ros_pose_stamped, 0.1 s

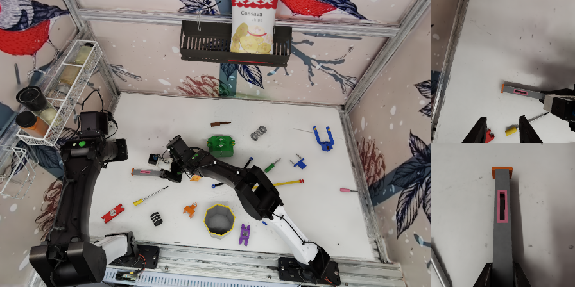R 310 247 22, -1 70 -71, 100 0 -1, 18. L 290 363 224, 48 12 -87, 21 -98 -2, 31. Camera -92 14 935, 53 3 -85, 8 -100 1
right_pose: {position: {x: 0.3103, y: 0.2474, z: 0.0222}, orientation: {x: -0.654, y: -0.655, z: -0.263, w: 0.271}}
right_gripper: {position: 0.0178}
left_pose: {position: {x: 0.2895, y: 0.3634, z: 0.2243}, orientation: {x: -0.962, y: -0.100, z: -0.251, w: 0.036}}
left_gripper: {position: 0.0308}

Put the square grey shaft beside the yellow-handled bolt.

right_pose: {position: {x: 0.3141, y: 0.2555, z: 0.0239}, orientation: {x: -0.655, y: -0.645, z: -0.283, w: 0.274}}
right_gripper: {position: 0.0000}
left_pose: {position: {x: 0.2896, y: 0.3634, z: 0.2245}, orientation: {x: -0.962, y: -0.100, z: -0.251, w: 0.036}}
left_gripper: {position: 0.0314}
